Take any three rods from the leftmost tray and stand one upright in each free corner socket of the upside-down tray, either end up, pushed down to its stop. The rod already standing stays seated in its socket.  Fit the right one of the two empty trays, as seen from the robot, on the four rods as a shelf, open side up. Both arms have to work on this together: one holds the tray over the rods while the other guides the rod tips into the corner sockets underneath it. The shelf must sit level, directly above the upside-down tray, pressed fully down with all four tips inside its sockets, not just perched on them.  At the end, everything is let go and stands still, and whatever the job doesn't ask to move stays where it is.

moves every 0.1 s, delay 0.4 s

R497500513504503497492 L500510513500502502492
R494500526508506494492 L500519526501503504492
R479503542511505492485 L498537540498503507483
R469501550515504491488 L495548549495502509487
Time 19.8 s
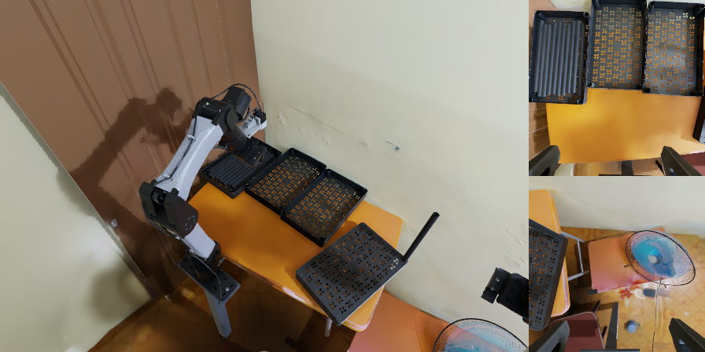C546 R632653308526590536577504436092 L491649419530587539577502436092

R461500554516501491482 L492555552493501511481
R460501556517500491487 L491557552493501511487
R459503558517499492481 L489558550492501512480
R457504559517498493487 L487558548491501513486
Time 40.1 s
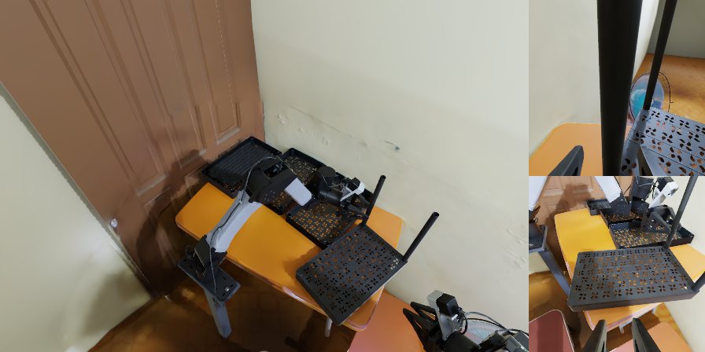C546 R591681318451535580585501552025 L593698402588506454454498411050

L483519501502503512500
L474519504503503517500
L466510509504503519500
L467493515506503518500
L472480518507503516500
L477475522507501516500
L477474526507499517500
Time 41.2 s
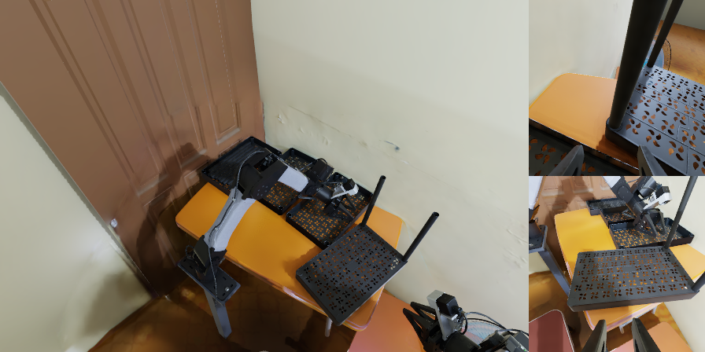C546 R591681318451535580585501552025 L582708409582535455457487411050

L439474529501482520500
L434477525500481521500
L430485520498481522495
L428490517496480524495
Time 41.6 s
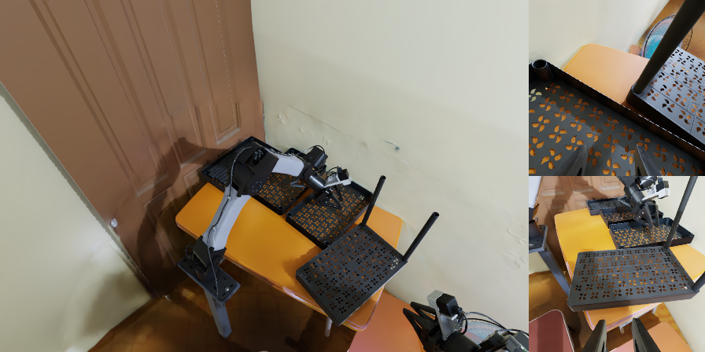C546 R591681318451535580585501552025 L572707421578553466471482406043

L428490517495480524495
L428489516495480524500
L428486516496479523500
L429482517497479523500
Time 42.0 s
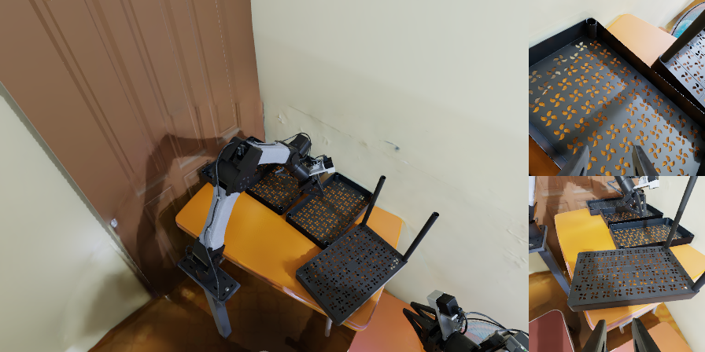C546 R591681318451535580585501552025 L552705433569570484498480402038

L431479519497479522495
L432477520498479522495
L432477520498478522500
L431480518497478523500
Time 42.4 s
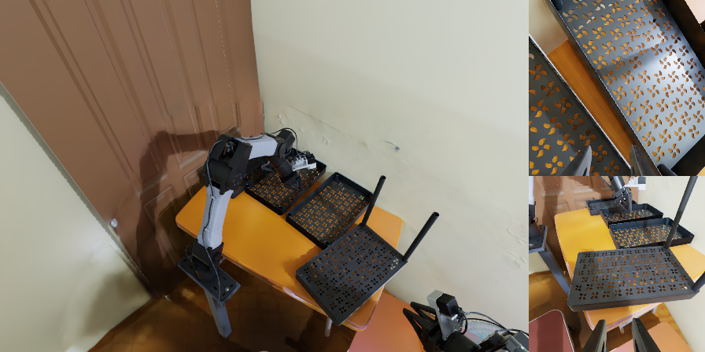C546 R591681318451535580585501552025 L534708439555583493520479404036

L430482517496478523500
L430486516495478524500
L431493514493478524494
L433498511491479524494
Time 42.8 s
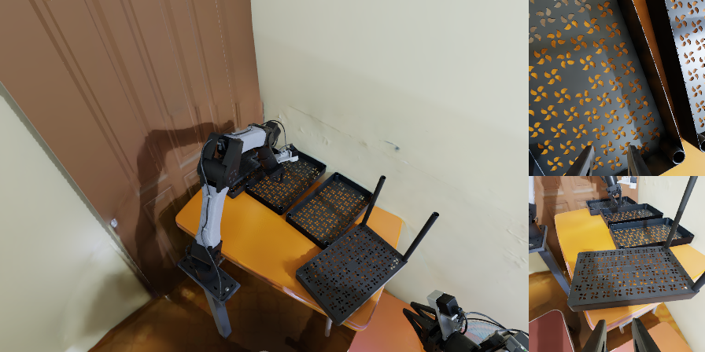C546 R591681318451535580585501552025 L515706449537593503544485412032

L441502509490481520495
L449503508489484517500
L465510505488489513500
L477516503486493509500
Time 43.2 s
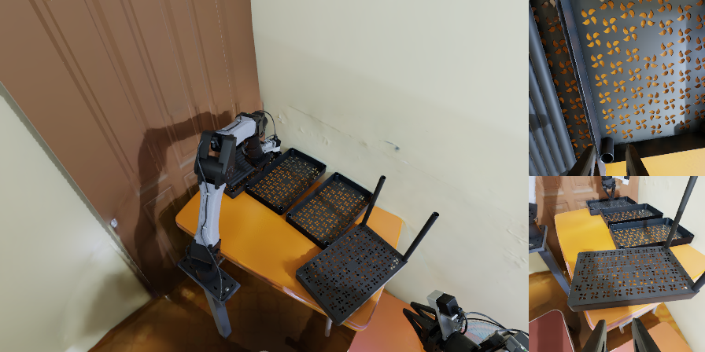C546 R591681318451535580585501552025 L497703459516598509564497424028

L489518502487496506500
L495518503489498503500
L494507497492498502500
L493497492494498502500
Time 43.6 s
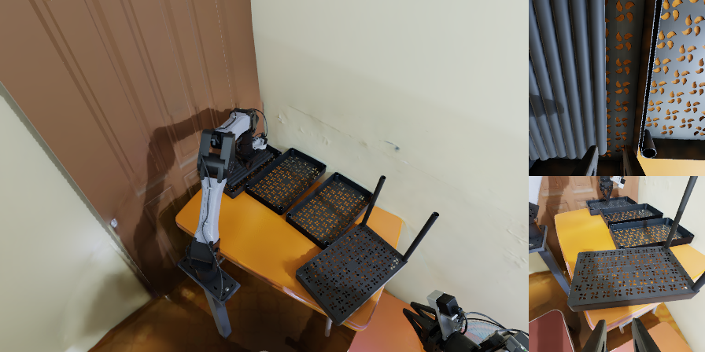C546 R591681318451535580585501552025 L484708466501600504575502434025

L492490488495498502500
L493488489495498502500
L492488489495499502500
L492488489495499502500
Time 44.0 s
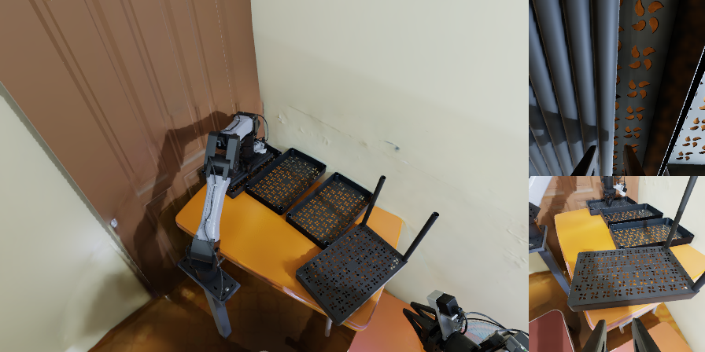C546 R591681318451535580585501552025 L484717471499600498576500435025

L493492489496499501500
L494495490496499501500
L496496492497499501500
L498496494
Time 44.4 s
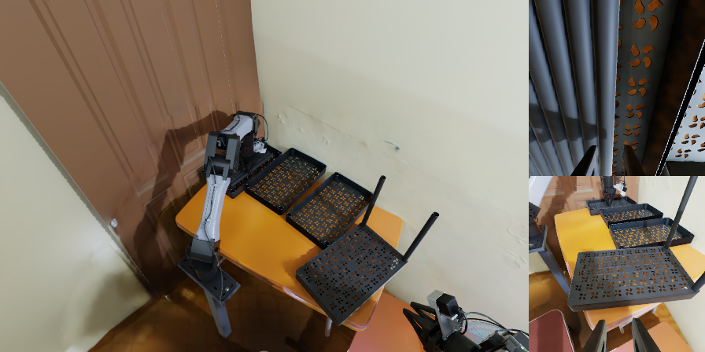C546 R591681318451535580585501552025 L484716470499600498576499435025

L500496497
L501496500
L501496501
L501497502
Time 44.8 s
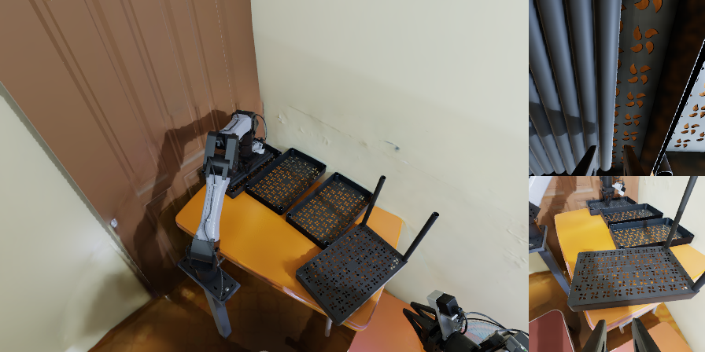C546 R591681318451535580585501552025 L482715468498600494577498436025

L501497502
L501497502
L501497502
L501497502
L501497502
L501497502
L501497502
L501497502
L501497502
L501497502
L501498501
L501498501
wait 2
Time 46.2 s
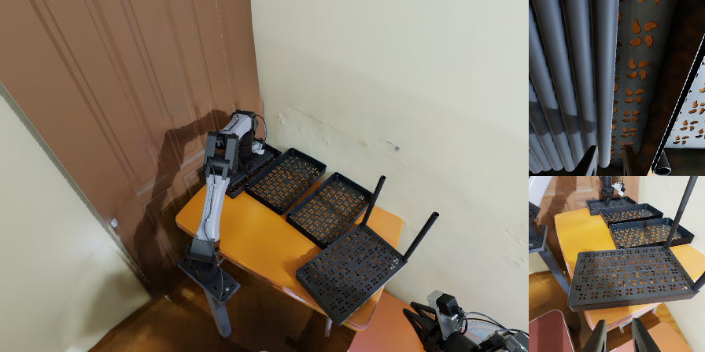C546 R591681318451535580585501552025 L482715467497600493577497436025

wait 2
L500507504502503500500
L499513508503505499500
L499514508502506499500
L499518503500504500500
L499521500498503500500
L498521498497502501500
L500521498496502501500
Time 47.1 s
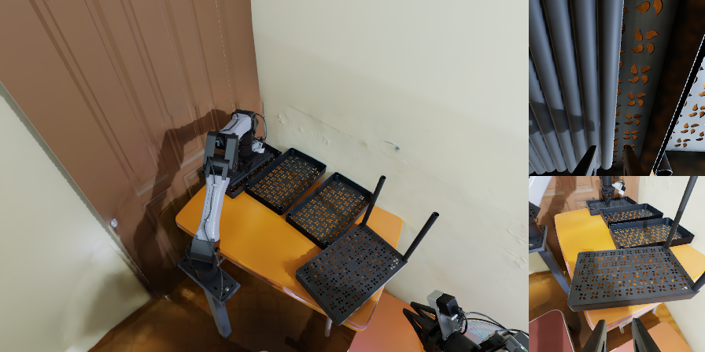C546 R591681318451535580585501552025 L483714469498600496577499436025

L501523499496502501500
L502525499496502501500
L503527500496502501500
L504529500495502501500
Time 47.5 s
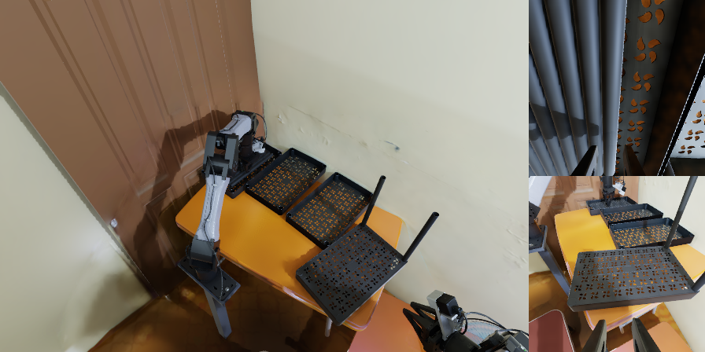C546 R591681318451535580585501552025 L483715470498600498576500435025

L504530500495502501500
L503530500495502501500
L503530498494502501500
L503529498495502501500
L502528498495502501500
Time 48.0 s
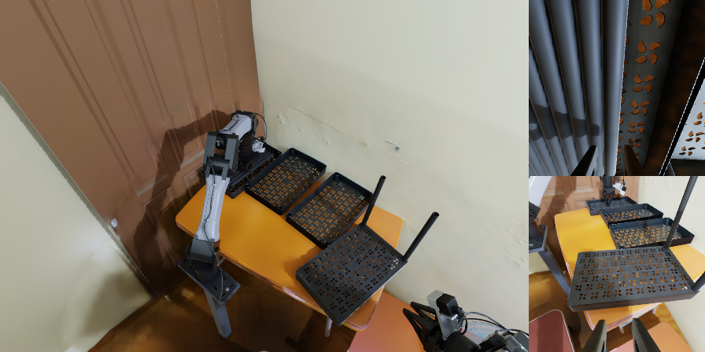C546 R591681318451535580585501552025 L483715471498600499576500435025

L502528497495502501500
L502528496494502501500
L502526496495502501500
L502519496496501501500
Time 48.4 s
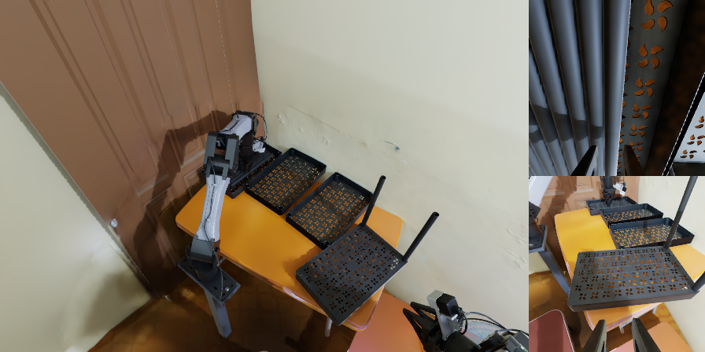C546 R591681318451535580585501552025 L483716472498600499576500435025

L501513497497501501500
L499507496497501500500
L497501495
L495495493
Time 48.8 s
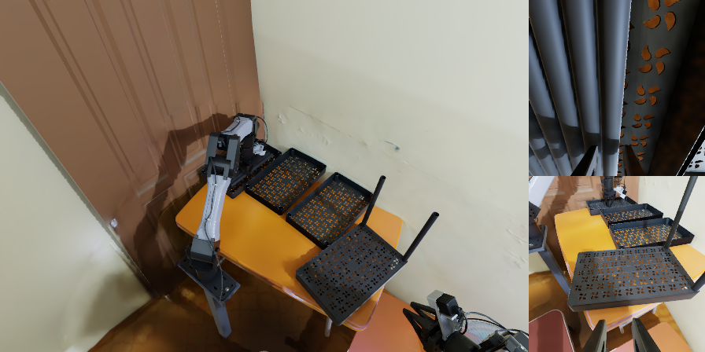C546 R591681318451535580585501552025 L483719471497600497576500435024

L493490492
L492484490
L491479488
L492479488
L492480489
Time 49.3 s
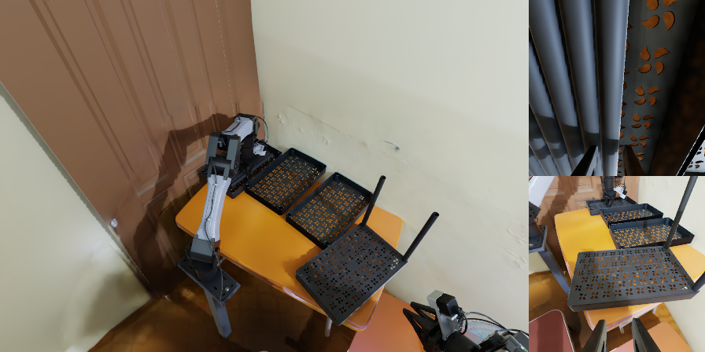C546 R591681318451535580585501552025 L483720471497600497575500434024

L493480489
L493480490
L493480492
L494480494
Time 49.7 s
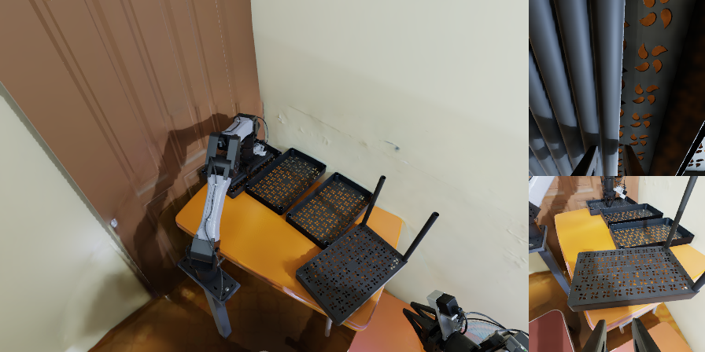C546 R591681318451535580585501552025 L483720471497600496574500433024

L495480495
L497481498
L499483501503500499500
L501488502
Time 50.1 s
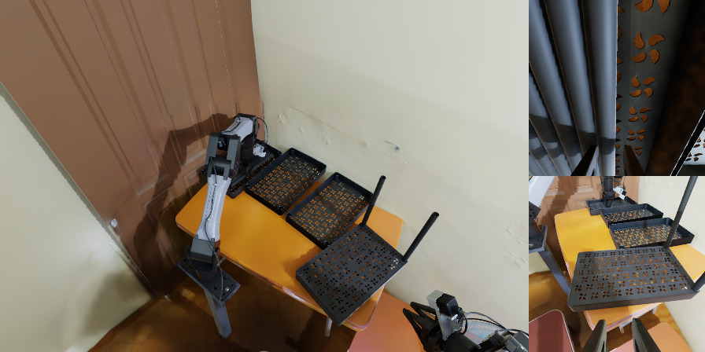C546 R591681318451535580585501552025 L483719469496600493574498433024

L502496502
L502502501
L501504501
L501503501
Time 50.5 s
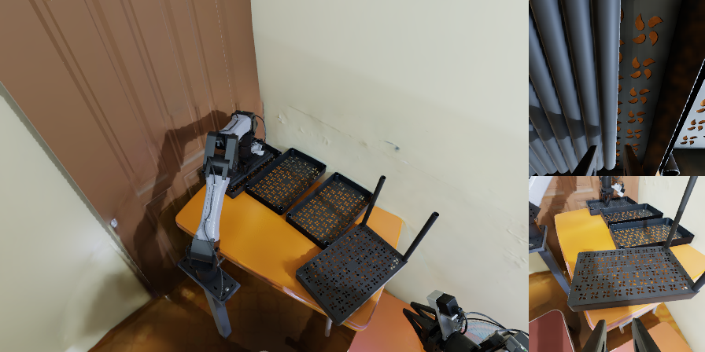C546 R591681318451535580585501552025 L481715468496600493574498433024

L501503501
L501503500
L501504500
L501504500
L501504500
L501504500
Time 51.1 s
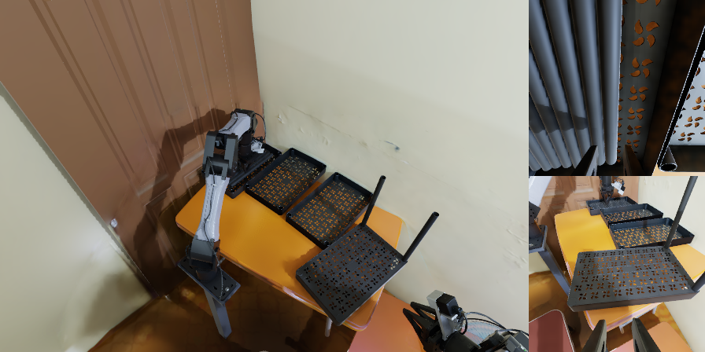C546 R591681318451535580585501552025 L481713468496600495574499433024

L501504500
L501504500
L500503500
L501503500
L500503500
L502510502501500499500
L503516505502499499500
L503517505
L503517503
L502518501499499500500
L501517499
L502516501
L504517502
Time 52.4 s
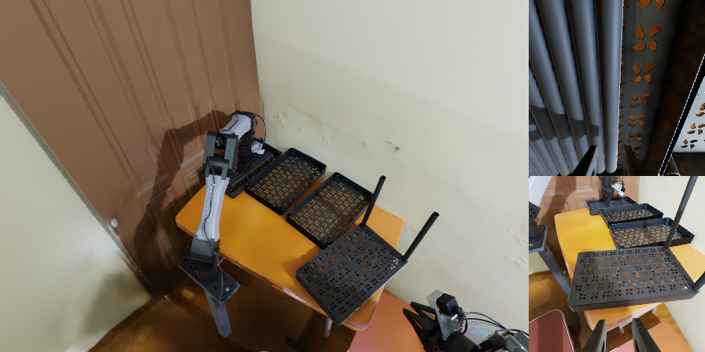C546 R591681318451535580585501552025 L482716469497600496574499433024

L504517503
L505516504
L507514505
L508515505
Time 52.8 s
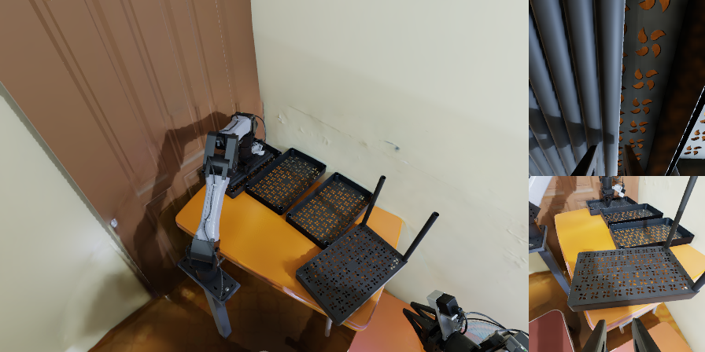C546 R591681318451535580585501552025 L482718469497600495574499433024

L507515505
L506514505
L505514505
L505514505
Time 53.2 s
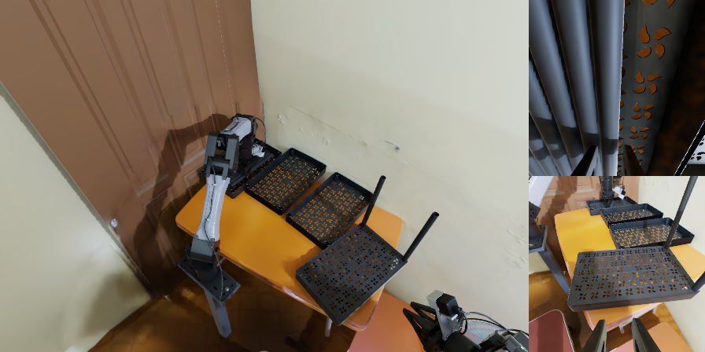C546 R591681318451535580585501552025 L482719469497600494574498433024

L505514505
L504513504
L502511504
L500503503
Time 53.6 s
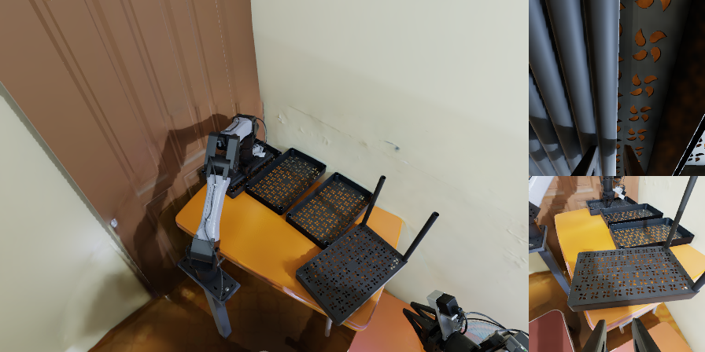C546 R591681318451535580585501552025 L483720469497600494574498433024

L499499503
L499499502
L499499502
L499499502
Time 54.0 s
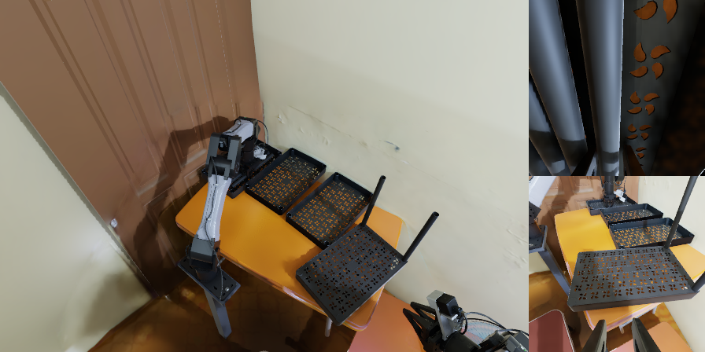C546 R591681318451535580585501552025 L484723470498600493575497434024

hold
L499499501500501501476
L499499501500501501476
L499500500499501501484
L499500498499501501484
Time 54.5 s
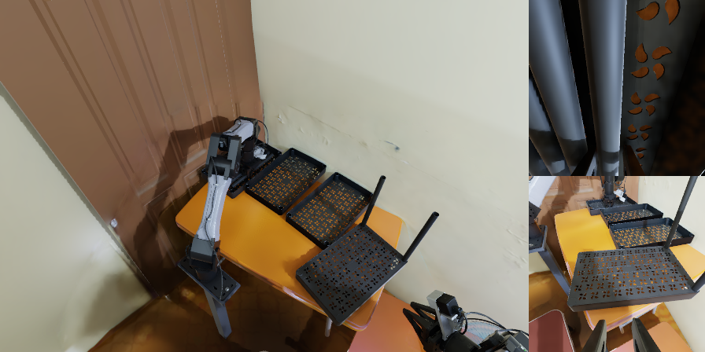C546 R591681318451535580585501552025 L484723470498600493575497434024

L499500498499501501484
L499491494498501499490
L500482490498501498490
L502465496502501495490
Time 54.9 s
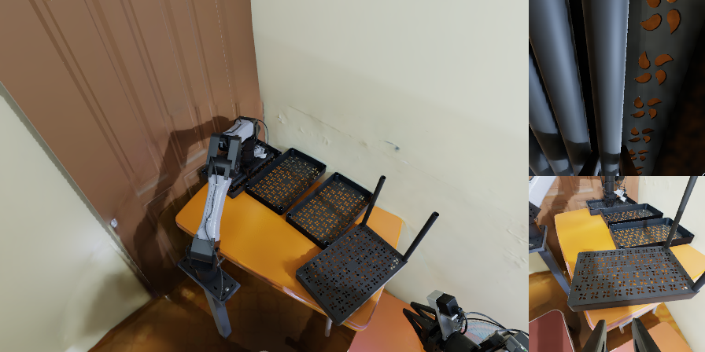C546 R591681318451535580585501552025 L484723471498600495575498434016

L504449501506501492490
L512435502514503487490
L520426502521504483490
L525419486524505479490
L531419475526506477490
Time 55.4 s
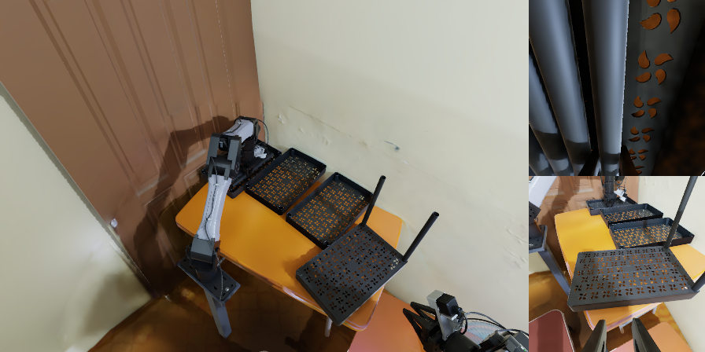C546 R591681318451535580585501552025 L484723471498600495575498434016

L535429459524507476490
L542435450523508476490
L545443445522507476490
L545448443522506475490
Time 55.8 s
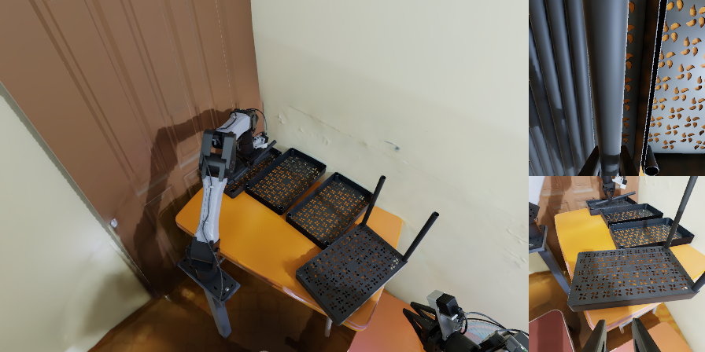C546 R591681318451535580585501552025 L487707468510599509574499433016

L543454442521504474490
L542458442520503473490
L540461443520501473490
L539464444520500473490
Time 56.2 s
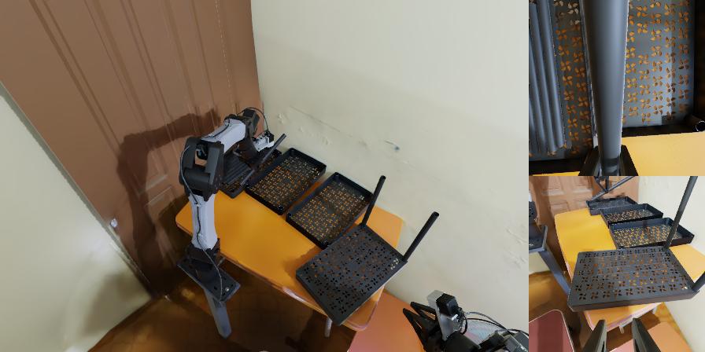C546 R591681318451535580585501552025 L497692449527593524569498427016

L536464446520498473490
L533463450521495473490
L531460454522493471490
L530458456523492470490
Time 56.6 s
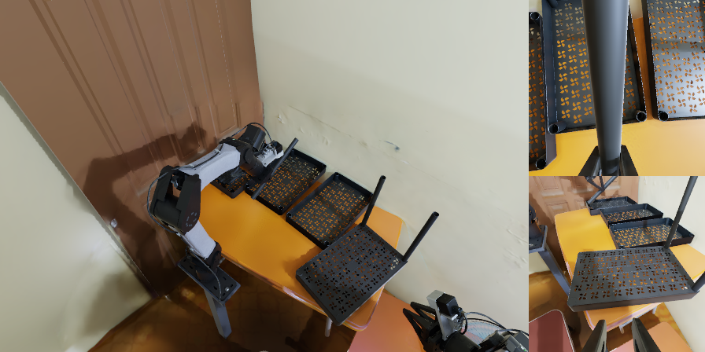C546 R591681318451535580585501552025 L508685426546582535564498423016

L530456455521492467490
L531455453519492464490
L532457450514493463490
L532458447509494462490
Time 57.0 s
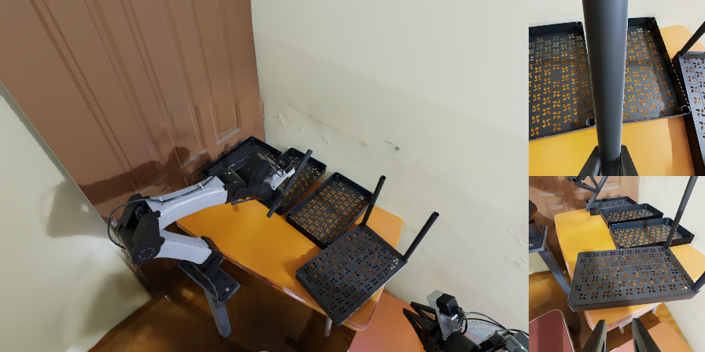C546 R591681318451535580585501552025 L520680404563564543557499418016

L532461445505496462490
L532466442502497463490
L530475441501499468490
L528475440499500469490
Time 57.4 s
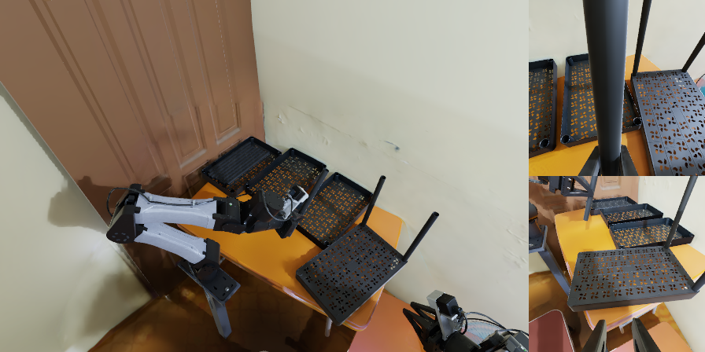C546 R591681318451535580585501552025 L532676380579541545549502413016

L524481444499501474490
L522484447499501477490
L519491456499500483490
L518493461499500487490
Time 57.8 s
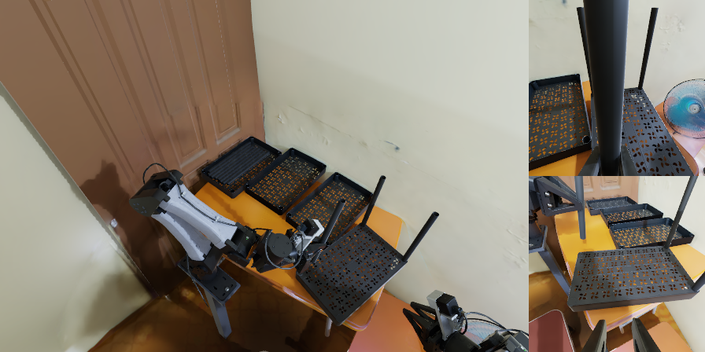C546 R591681318451535580585501552025 L545676355589521540540501408016

L515492470497499489490
L512495475496498492490
L510496481497499494490
L508496483497499495490
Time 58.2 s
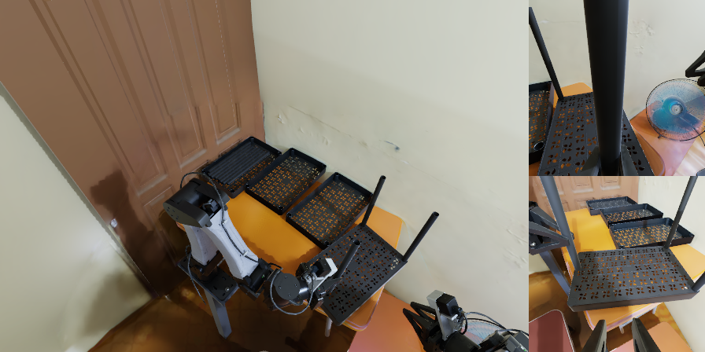C546 R591681318451535580585501552025 L553684336593512534534505406016

L504491491497499495490
L502487496496498494490
L500483500495498493490
L500483500495498493490
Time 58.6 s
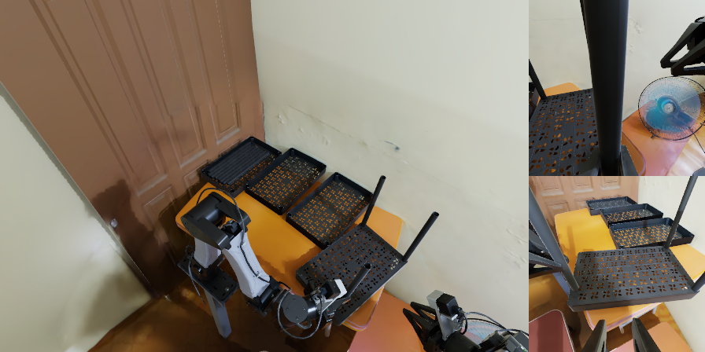C546 R591681318451535580585501552025 L558689327594510533532507406016

L500484500496498494490
L500484500496498494490
L500486500496499495490
L500489500497499496490
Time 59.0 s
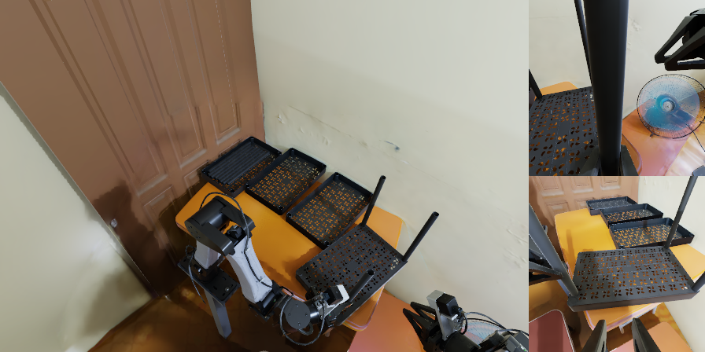C546 R591681318451535580585501552025 L558691325594510533532508406016

L500492500498500497490
L500493500
L500495500
L499497500
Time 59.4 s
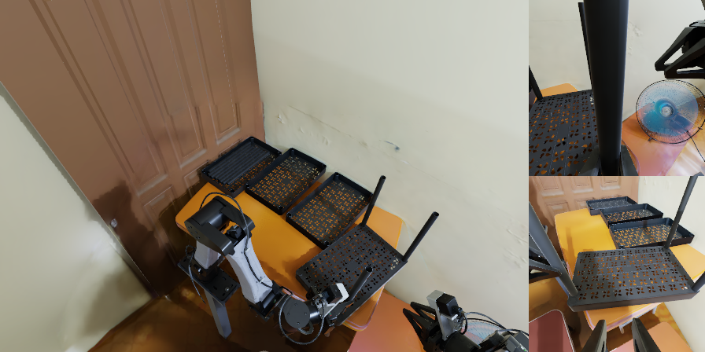C546 R591681318451535580585501552025 L558689325594508534533504406016

L499497500
L499497500
L499498500
hold
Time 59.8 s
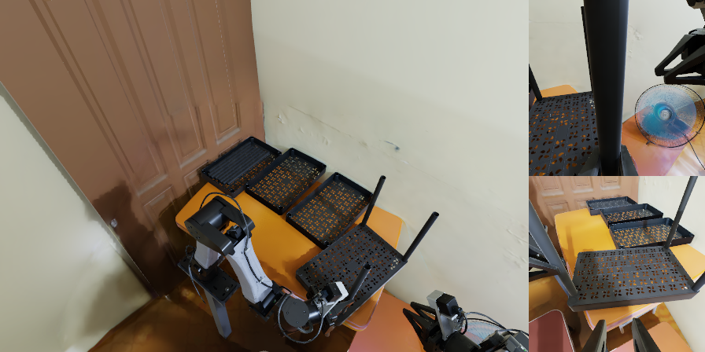C546 R591681318451535580585501552025 L559687325594507534534502406016

hold
hold
hold
L498505497
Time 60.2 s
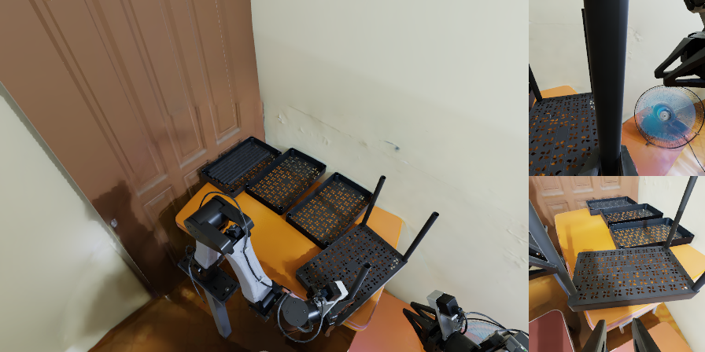C546 R591681318451535580585501552025 L558687325594506534534502406016

L497508494
L497511493
L497513495
L498514498
L499518500501498502490
L500522501502498503490
L501524501502498503490
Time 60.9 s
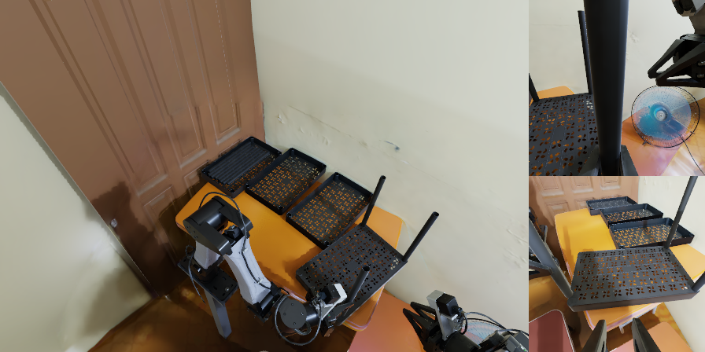C546 R591681318451535580585501552025 L558686323595505532532501405016

L500523501502499503490
L500519501
L500516502
L500516502
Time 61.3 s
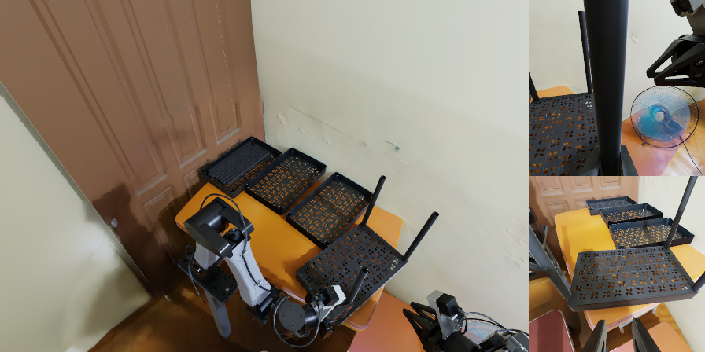C546 R591681318451535580585501552025 L557687322594505533533501405016

L500517502501499502490
L499518502502499503490
L499515502502499503490
L499509502
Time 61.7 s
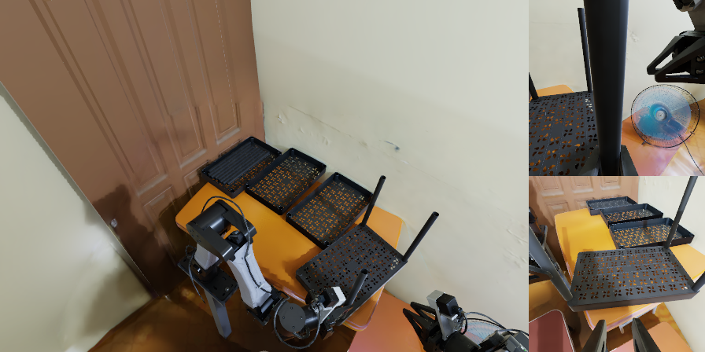C546 R591681318451535580585501552025 L557688322594505533533500405016

L499504502
L499504502
L499503502
L499502501
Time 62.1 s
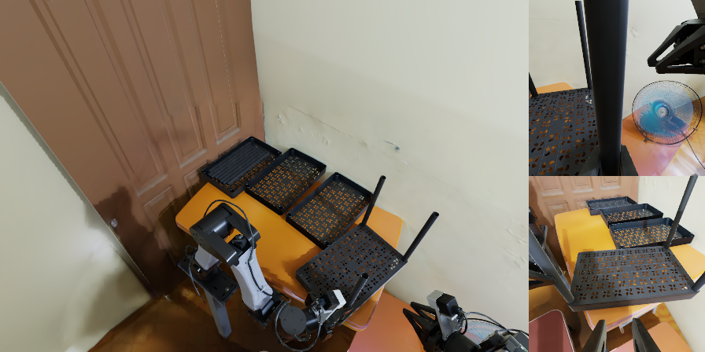C546 R591681318451535580585501552025 L558691322594506533533503406016

hold
hold
hold
L500504500
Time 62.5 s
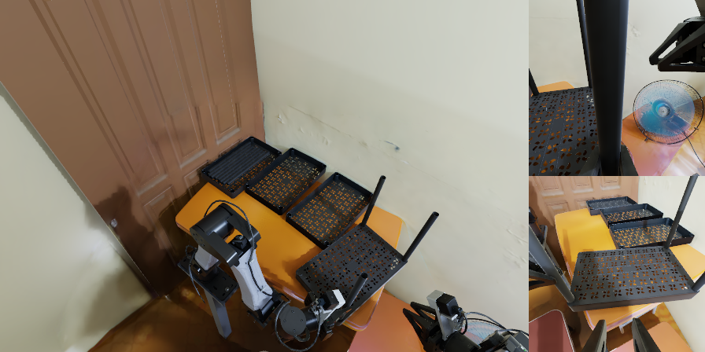C546 R591681318451535580585501552025 L557692322594506533533503406016

L500507500
L500508500
L500507500
L501506500
L501507499
L500506500
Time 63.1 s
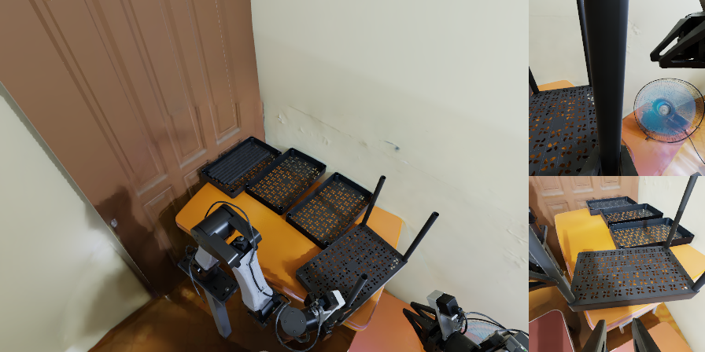C546 R591681318451535580585501552025 L557694323594507534534504406016

hold
hold
L501498499
L501498499
